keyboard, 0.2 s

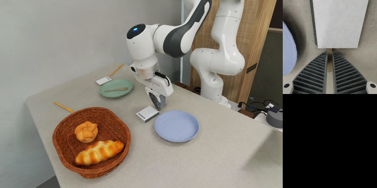R 30 497 623, 17 98 13, -61 0 79, 9. Camera 514, -6 56 83, 99 11 0

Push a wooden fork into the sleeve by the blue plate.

> x1
